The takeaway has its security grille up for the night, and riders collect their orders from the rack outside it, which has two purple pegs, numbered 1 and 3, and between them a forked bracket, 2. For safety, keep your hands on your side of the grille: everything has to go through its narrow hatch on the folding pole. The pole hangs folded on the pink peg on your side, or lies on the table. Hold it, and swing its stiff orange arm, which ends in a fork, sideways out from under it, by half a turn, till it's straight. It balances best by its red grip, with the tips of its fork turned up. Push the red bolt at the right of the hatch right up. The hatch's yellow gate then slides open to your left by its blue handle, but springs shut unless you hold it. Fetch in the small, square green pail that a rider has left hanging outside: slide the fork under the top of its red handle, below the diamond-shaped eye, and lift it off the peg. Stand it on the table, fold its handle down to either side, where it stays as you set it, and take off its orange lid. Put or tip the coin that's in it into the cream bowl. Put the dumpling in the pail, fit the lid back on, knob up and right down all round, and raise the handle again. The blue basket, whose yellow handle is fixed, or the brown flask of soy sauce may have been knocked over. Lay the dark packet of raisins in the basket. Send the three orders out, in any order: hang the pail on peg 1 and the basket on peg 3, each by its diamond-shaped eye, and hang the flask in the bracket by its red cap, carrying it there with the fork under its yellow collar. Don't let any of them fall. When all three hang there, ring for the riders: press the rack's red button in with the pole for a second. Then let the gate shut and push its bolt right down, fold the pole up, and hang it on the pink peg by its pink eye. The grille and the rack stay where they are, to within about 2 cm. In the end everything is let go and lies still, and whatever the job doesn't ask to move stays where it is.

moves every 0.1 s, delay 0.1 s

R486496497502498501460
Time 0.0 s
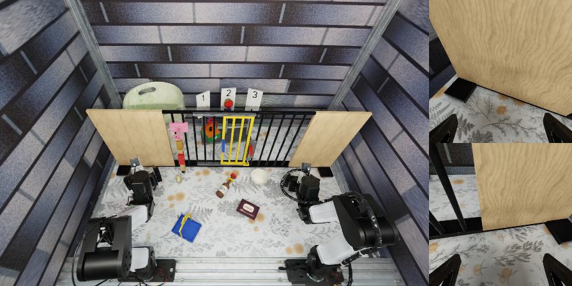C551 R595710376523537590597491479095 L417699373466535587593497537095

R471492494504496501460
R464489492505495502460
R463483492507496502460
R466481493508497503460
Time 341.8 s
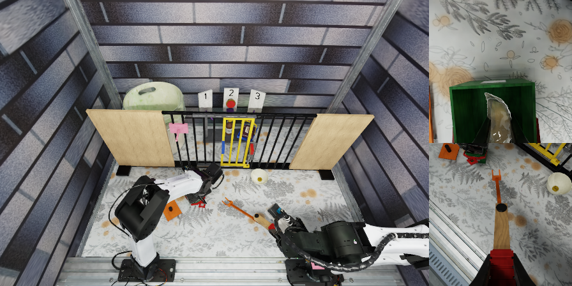C551 R545681304461577550574494567023 L474722354477593530583503555021

L503502497501499498514
L503501497
L504500499
L504498500
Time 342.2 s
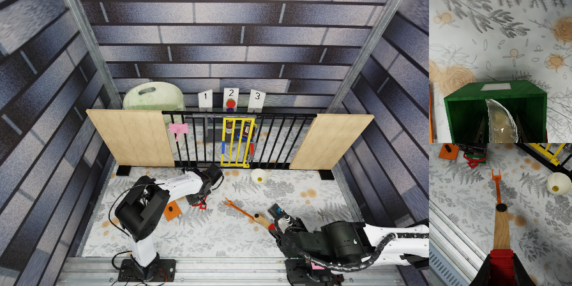C551 R545681304461577550574494567023 L474723354477593529583503556036

L503498501
L503498500
L501493498500500499500
L499488496499500500500
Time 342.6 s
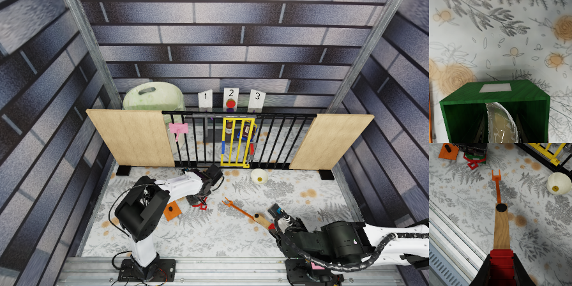C551 R545681304461577550574494567023 L474723353477593530583502556036

L497484495498501501500
L496481494496501502500
L498472497497501502500
L500465500
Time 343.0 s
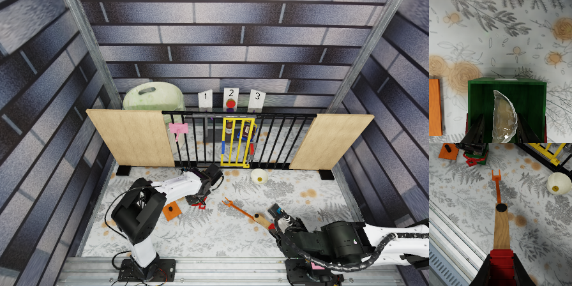C551 R545681304461577550574494567023 L473719352477593529583503556036

L500460502501501500500
L499459502502502499500
L485470491
L473479482
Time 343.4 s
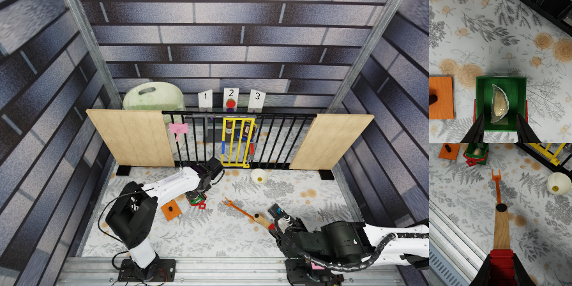C551 R545681304461577550574494567023 L474709353479593531583500556036

L472489481499502503500
L467496477498502504500
L467500478498502504500
L466501479498501504500
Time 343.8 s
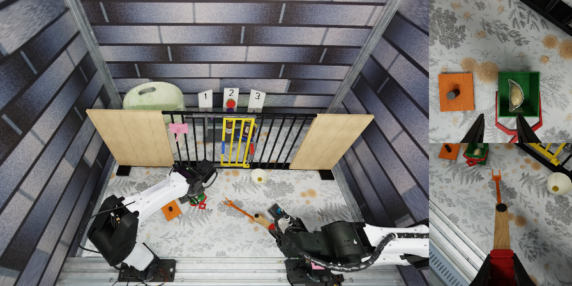C551 R545681304461577550574494567023 L467704346480592533583498555036

L474498486499501503500
L479498490499501503500
L481500491499501503500
L480500490499501503500
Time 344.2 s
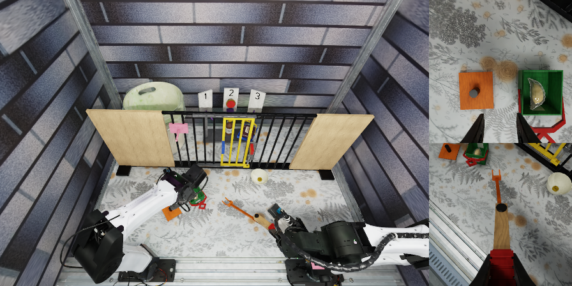C551 R545681304461577550574494567023 L460704341480592534583498555036

L482499491499501503500
L484499493499501503500
L486500494499501503500
L486501494498500503500
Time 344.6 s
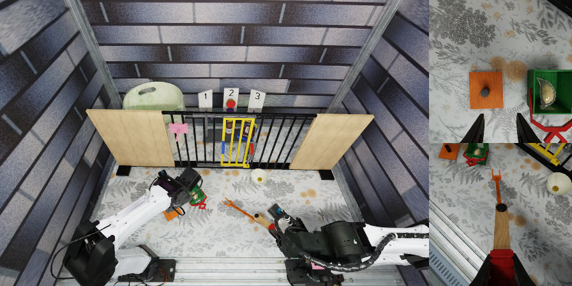C551 R545681304461577550574494567023 L456703338480592534583498556036

L486500494498500503500
L487500495499500503500
L489500496499501503500
L491500497498501503500
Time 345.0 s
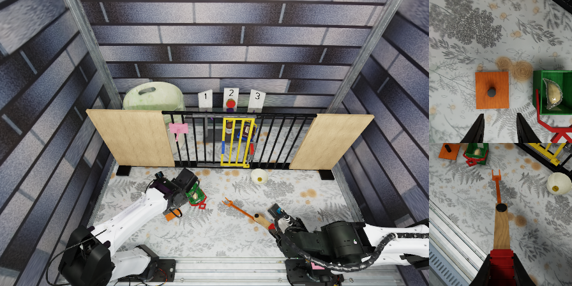C551 R545681304461577550574494567023 L454703337479592534583498556036

L493500499498501503500
L494501500498501503500
L494501500499501503500
L494501500499501503500
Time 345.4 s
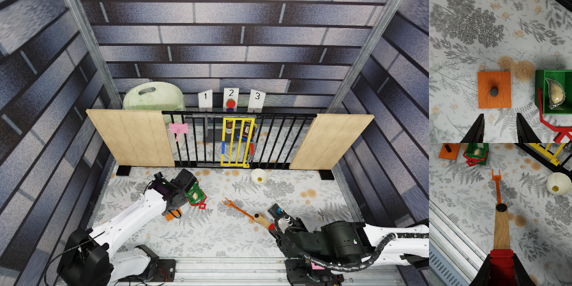C551 R545681304461577550574494567023 L453703336479592534583498556036

L495501500
L496500500
L497500500
L498500500
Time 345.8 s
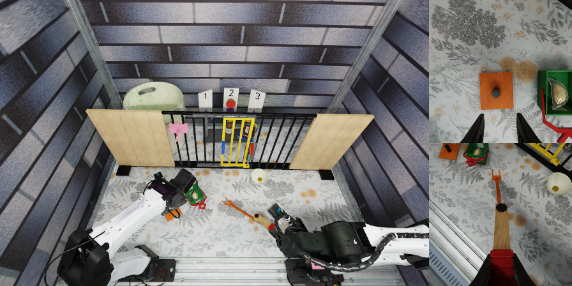C551 R545681304461577550574494567023 L452703336478592534583500555036

hold
hold
hold
hold
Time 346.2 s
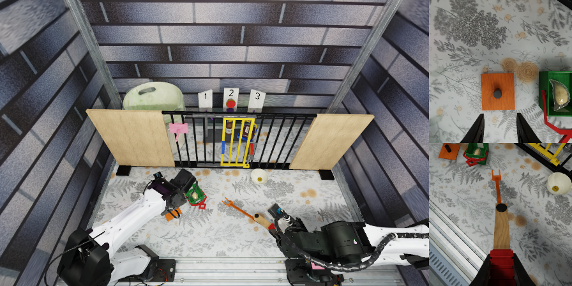C551 R545681304461577550574494567023 L452703336477591534583500555036

hold
L501511505501499499500
L502520509503499498500
L500529507502499498500
L500528507502499498500
L502518508503500497500
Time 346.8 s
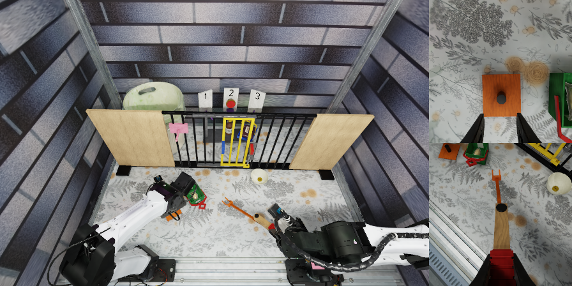C551 R545681304461577550574494567023 L450710335475592532583503556036

L503515508503500497500
L503513508503500497500
L502514506
L503511505
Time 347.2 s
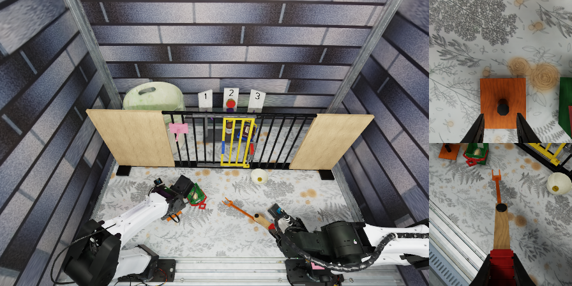C551 R545681304461577550574494567023 L449716336475591532582502557036

L504509506
L504508506
L503509505501501498500
L502509504
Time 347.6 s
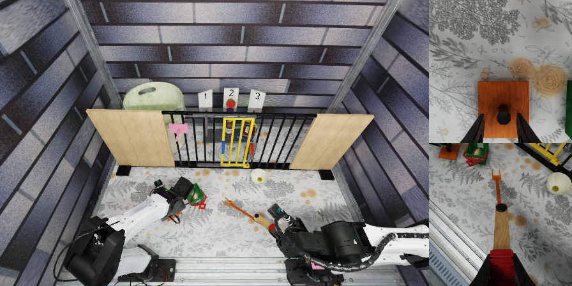C551 R545681304461577550574494567023 L449719337475591532582502557036

L503509504
L503507503
L504505503
L504502503
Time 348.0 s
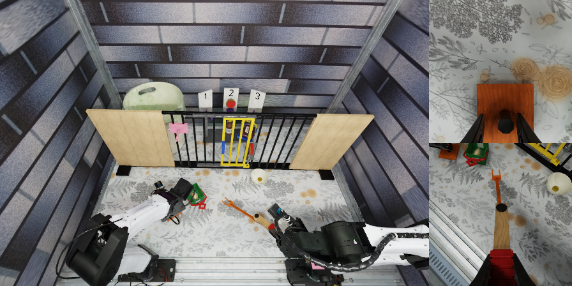C551 R545681304461577550574494567023 L448722337475591532582503557036

L504501503
L503501503
L503501502
L503501501
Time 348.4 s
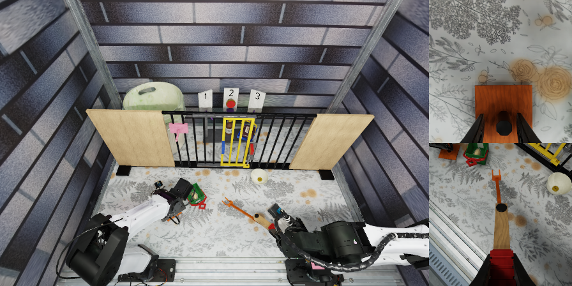C551 R545681304461577550574494567023 L449722337475591533582502557036

L503501500
L503501500
L502501500
hold
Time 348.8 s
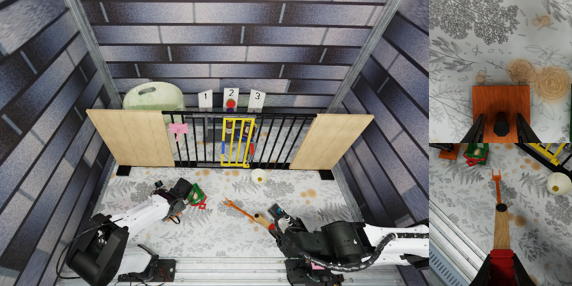C551 R545681304461577550574494567023 L449722338477591533582500557036

hold
hold
L500500500499500501464
L500500500500500501464
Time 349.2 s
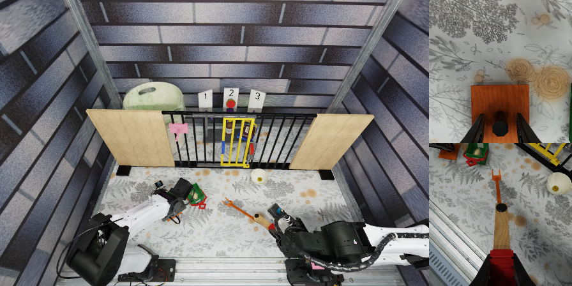C551 R545681304461577550574494567023 L449722338477592533582500557026

L500500500500500501485
L500500500500500501487
L500500500500500501487
L500500500500499501487
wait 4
L496488495498499502490
L493476491496498503490
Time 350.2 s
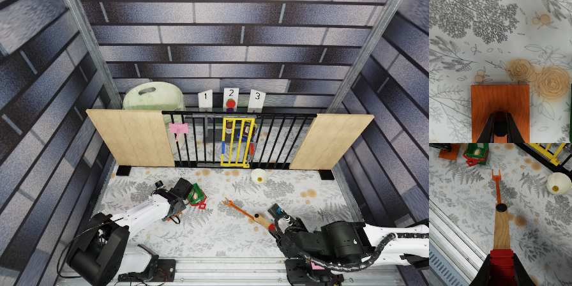C551 R545681304461577550574494567023 L449722338477592533582501557015

L498465495497498502490
L504456502501497500490
L515457509503497499490
L524460511503498499490
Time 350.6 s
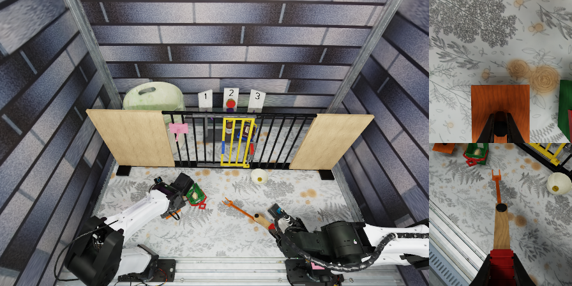C551 R545681304461577550574494567023 L451712338476592531582502557015

L531469513502499500490
L533477515502499500490
L523485511
L522489511502498501490
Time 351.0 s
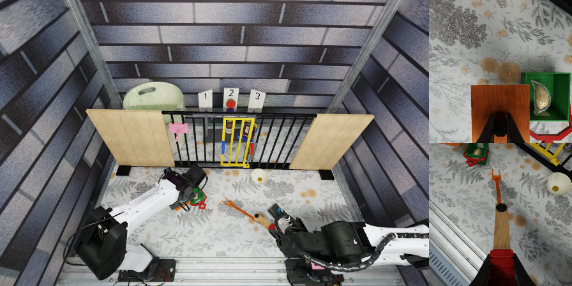C551 R545681304461577550574494567023 L461706343478592532584501555015

L521491512503499501490
L523492513503499501490
L516493510503499500490
L513494509503499500490
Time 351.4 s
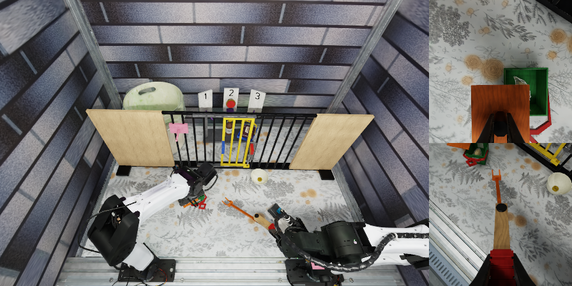C551 R545681304461577550574494567023 L469705346478592532584502554015

L511495508503499500490
L513496509503499500490
L512496509503499500490
L511495509504499500490
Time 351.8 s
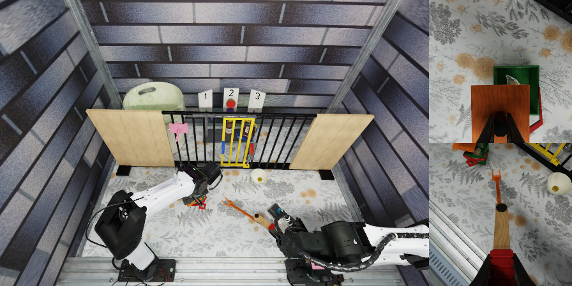C551 R545681304461577550574494567023 L472707347478592531585503553015

L511494509504499500490
L511494509504499500490
L511494509504499500490
L508494508504499500490
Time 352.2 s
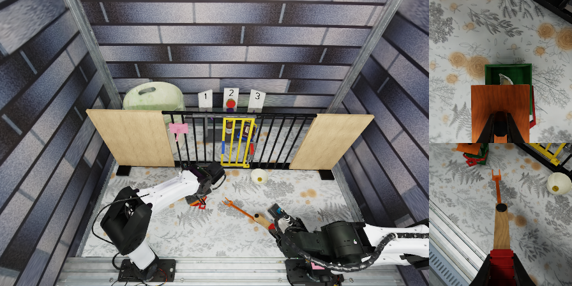C551 R545681304461577550574494567023 L475707348477592531585503553015

L505493506504499499490
L503492506504499499490
L503492506504498499490
L502492505504498499490
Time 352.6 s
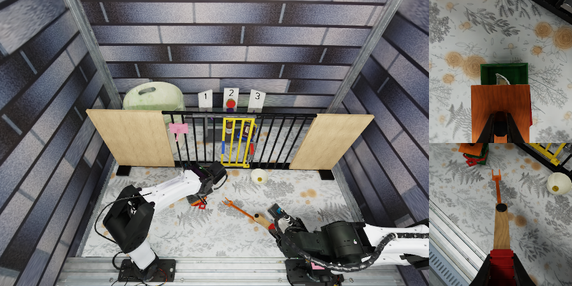C551 R545681304461577550574494567023 L476708348477592531585503553015

L502492505504499500490
L502493504503499500490
L502494503
L501496502
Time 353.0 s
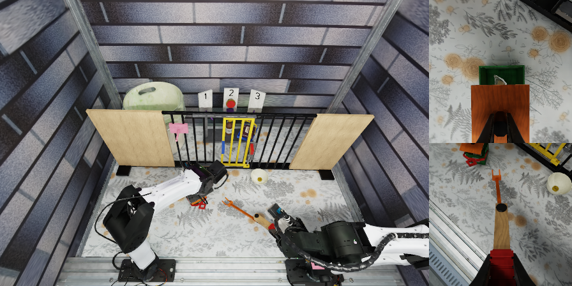C551 R545681304461577550574494567023 L477706350478592534584501554015

hold
hold
L499501498
hold
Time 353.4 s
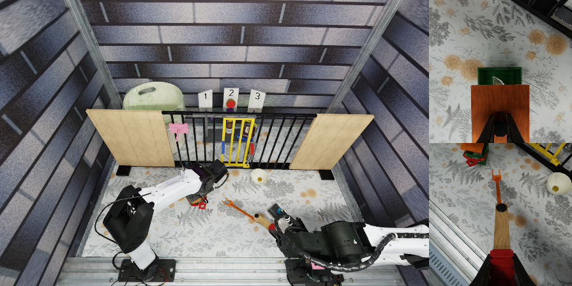C551 R545681304461577550574494567023 L476706350477591534584501554015

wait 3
L498504504
L497508507501500500490
L496510510
L497511508
L494513507
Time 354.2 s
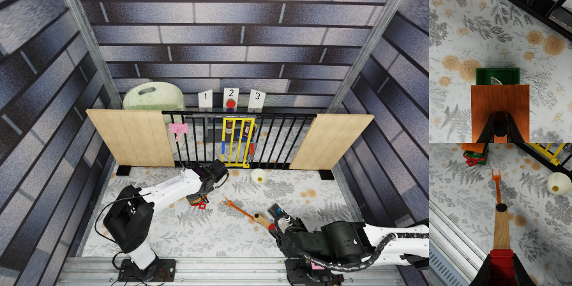C551 R545681304461577550574494567023 L477706351478591535584499554015

L492514506
L491514506
L491515506
L492515506
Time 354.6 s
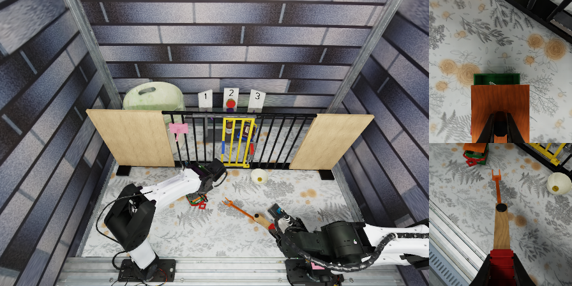C551 R545681304461577550574494567023 L476708353478591535584499554015

L494513505
L495511503
L496509501
L496508500
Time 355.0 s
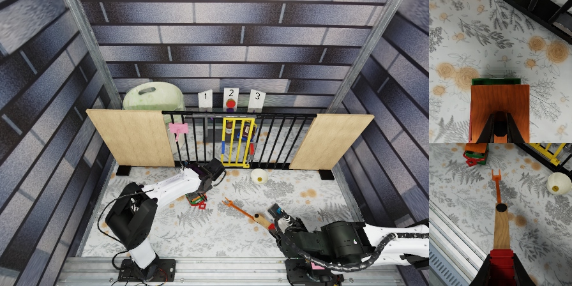C551 R545681304461577550574494567023 L475709354478591535584499554015

L495508500
L495508500
L496507500
L498505500
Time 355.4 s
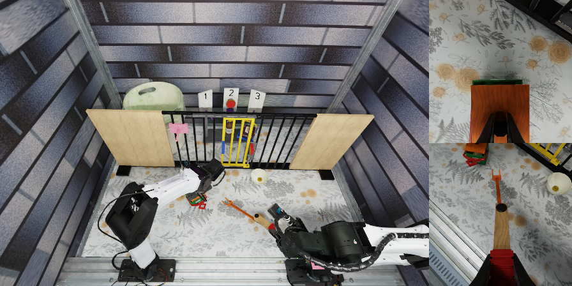C551 R545681304461577550574494567023 L474710354477591535584500554015

L499502500
hold
hold
hold
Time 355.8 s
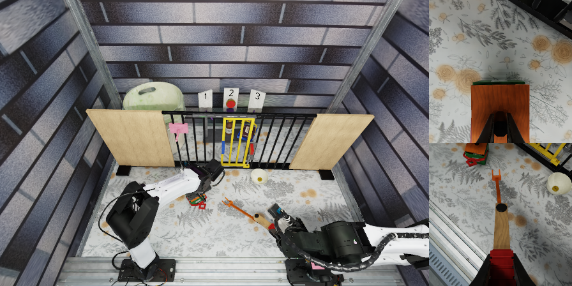C551 R545681304461577550574494567023 L474711354477591535584501553015

hold
L501500497
L502501496
L502501496
L502500497
L502501498
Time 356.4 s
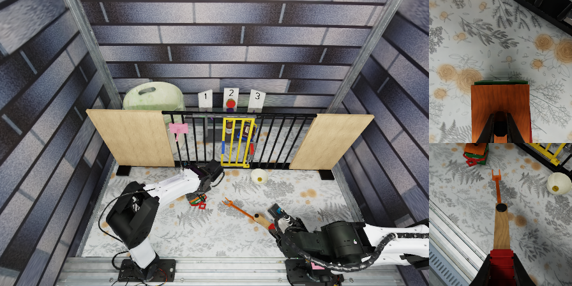C551 R545681304461577550574494567023 L473712354476591534584502553015

L503502499
L503503499
L503503499
L503503499
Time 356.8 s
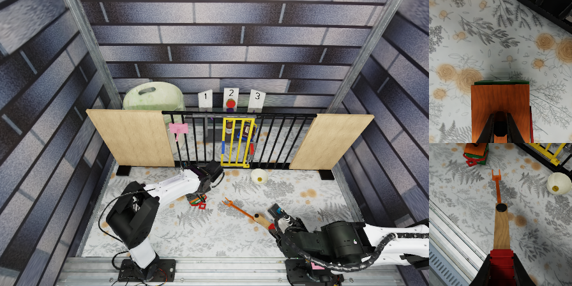C551 R545681304461577550574494567023 L473713354477591534584502553015

L503502499
L503501499
L503501498
L503501498
L503500498
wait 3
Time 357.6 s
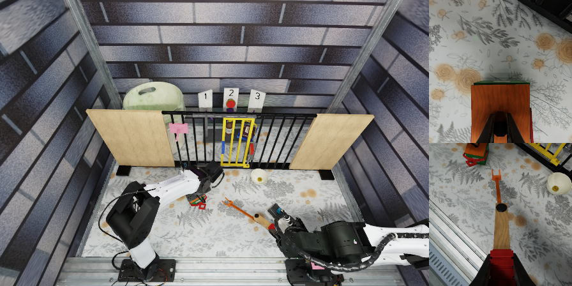C551 R545681304461577550574494567023 L473713354477591534584501554015

hold
hold
hold
hold
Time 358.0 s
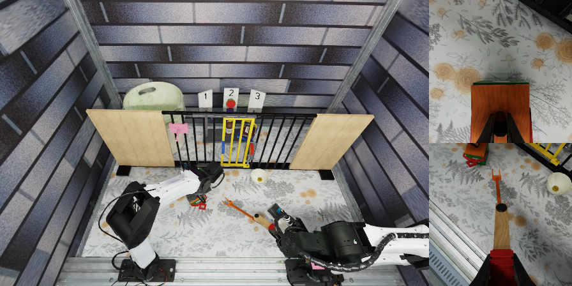C551 R545681304461577550574494567023 L474713354477591534584501554015

hold
L500502501
L500504502
L500504502
L500503501
L499502500
L499502501
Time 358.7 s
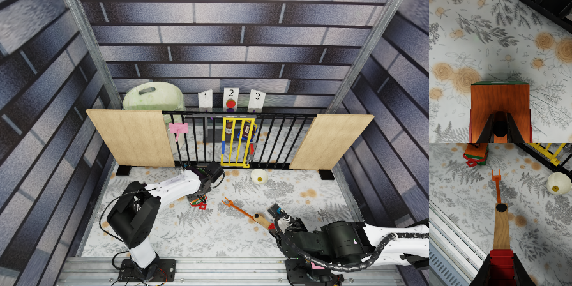C551 R545681304461577550574494567023 L474714354477591535584501554015

L499502501
L499502501
L499502501
L499502500
L500502500
L500502500
hold
L500502500
L501502500
L500502500500500500517
L500502500500500500517
L500502500500500500514
hold
L499499498
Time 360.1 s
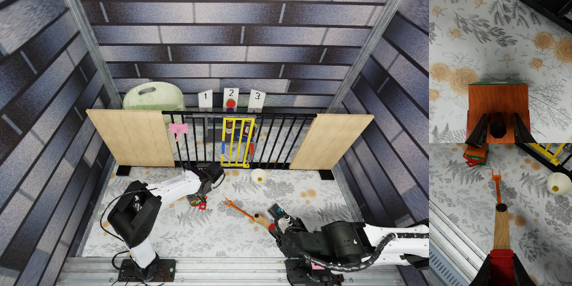C551 R545681304461577550574494567023 L474714354477591535584500554030

L499499498
L496487495498500503500
L494475491498500504500
L495464492500503506500
L499455496504506507500
L502454494508513510471
L502456490510519514471
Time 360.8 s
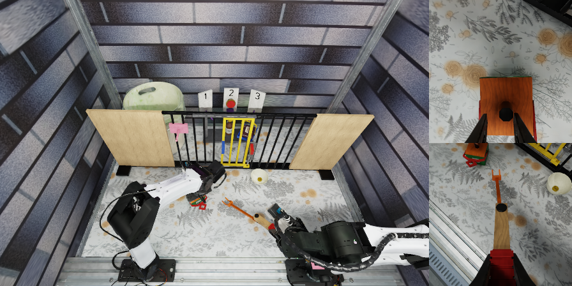C551 R545681304461577550574494567023 L474709351473591533586507551021

L501463482510524518488
L499469478510527521500
L496474475510529524500
L495475476510530525500
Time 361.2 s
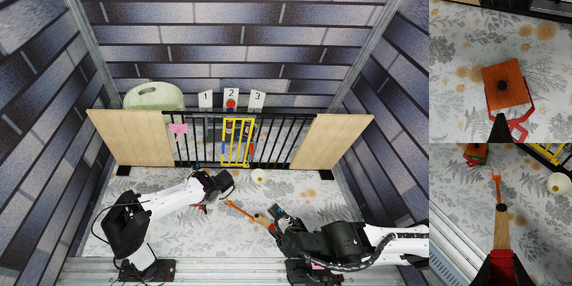C551 R545681304461577550574494567023 L478702344471584546594518527000

L498475479512530524500
L501474481513531522500
L504478484513531522500
L506482487513532521500
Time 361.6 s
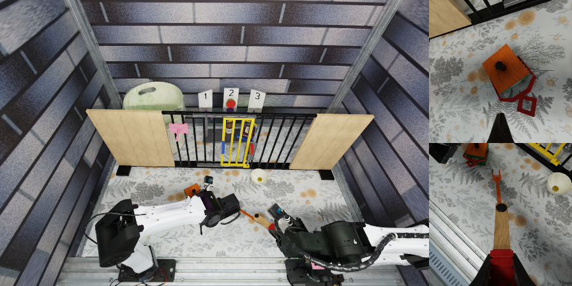C551 R545681304461577550574494567023 L480700335471574561592539497000

L509489491513532521500
L512494494514532520500
L514499498514532518500
L516503500514532517500
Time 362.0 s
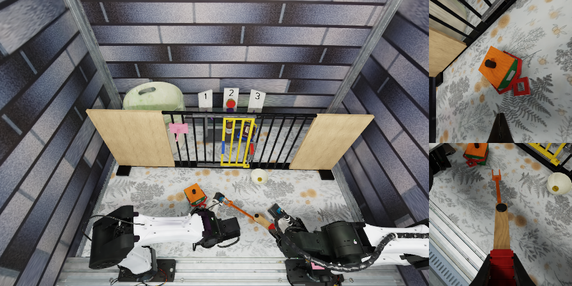C551 R545681304461577550574494567023 L482702329478564574574560470000

L514506501513531517500
L515508501512531516500
L515509501512530516500
L515509500512530515500
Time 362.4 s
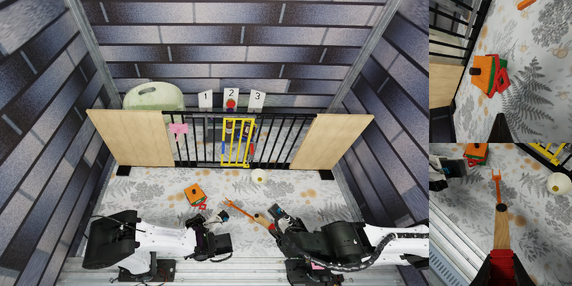C551 R545681304461577550574494567023 L481712327491555583539578452000

L516509500512529515500
L516509500511529514500
L518499502510520507500
L520489503508512500500
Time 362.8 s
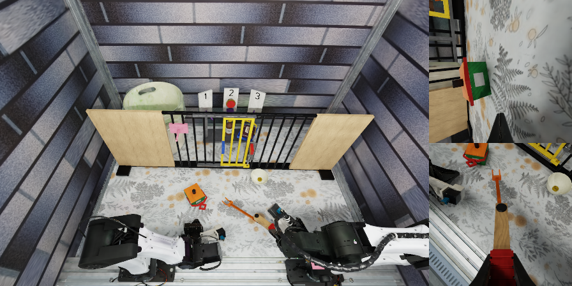C551 R545681304461577550574494567023 L479721325504551586505586448000

L522482504506506494500
L517483504505502493500
L512485504505501493500
L510486503504500493500
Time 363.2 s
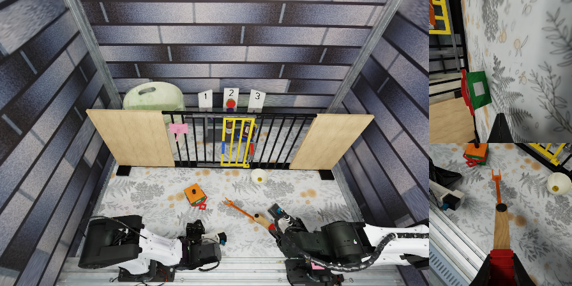C551 R545681304461577550574494567023 L483720325508550586502587450000

L508487503503499494500
L505491502502499496500
L504495501
L504497500
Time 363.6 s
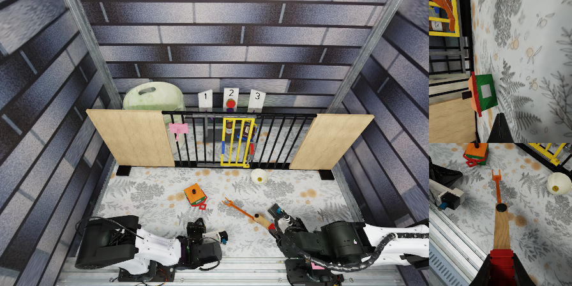C551 R545681304461577550574494567023 L484718326510547588506588453000

L503498500
L502499500
hold
hold
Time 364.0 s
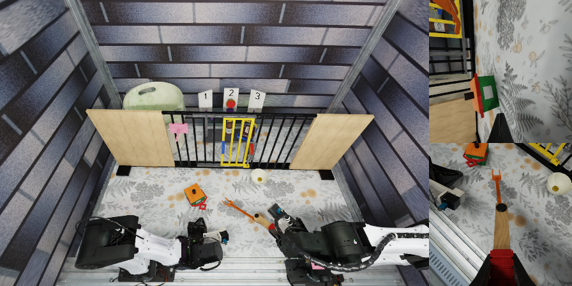C551 R545681304461577550574494567023 L485717326511546588507588453000

R504501503500502500490 L505503505500500498500
R507501506500504501490 L509505510500501497500
R510502509500506501490 L509509513500502499500
R512503510500507501490 L505514514499502502500
R509505507500505500490 L502514513498503503500
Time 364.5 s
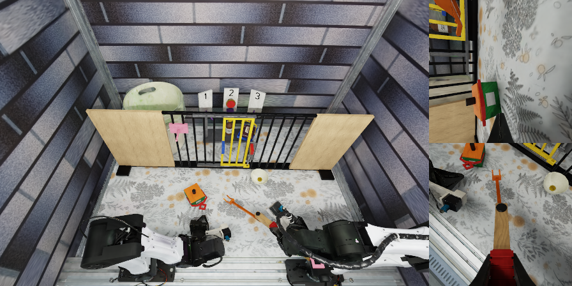C551 R546680306462576552578496563023 L488717330511544589510589455000

R506505503 L501512513498503504500
R503505501 L501509514498504503500
R503504501 L501509514498504503500
R503504501 L496512513496502504500
